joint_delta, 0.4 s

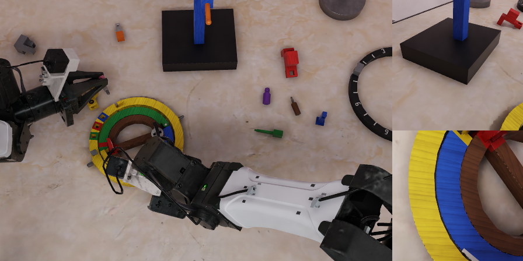R joints 60 110 60 -8 7 -20, 240 64 31, 37 39 -84, 92 -28 27, 0. L joints 2 122 43 55 59 18, 420 182 65, 51 -83 -20, -85 -53 3, 11. Camera -6 -1 845, 39 0 -92, 0 -100 0

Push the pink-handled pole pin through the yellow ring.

R519468379764530661500 L497507509523516494489
